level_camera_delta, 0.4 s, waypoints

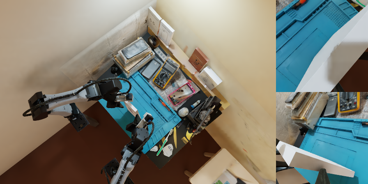R -7 1227 129, 0 53 85, 80 51 -32, 0. L -89 1245 202, 52 83 -21, -10 -18 -98, 35. Camera 1392, 0 98 21, 100 0 0

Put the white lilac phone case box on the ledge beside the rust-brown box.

R552526418485506503500 L494503510503498503501
